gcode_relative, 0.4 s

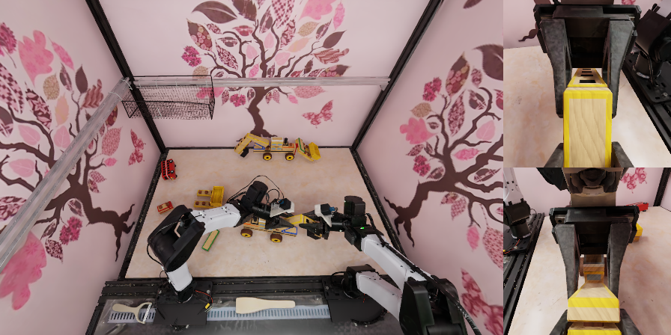R 199 -136 171, 19 96 -19, 98 -19 1, 31. L 208 -94 156, -19 -92 -36, -98 20 0, 31. Camera -123 63 887, 63 -1 -77, -2 -100 0

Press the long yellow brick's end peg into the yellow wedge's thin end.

T1 G91 G1 X-5.3 Y-5.1 Z-10.7 A0.5 B0.9 C0.2 S17.8
T2 G91 G1 X0.5 Y-0.1 Z0.5 A0.0 B0.0 C0.0 S17.7
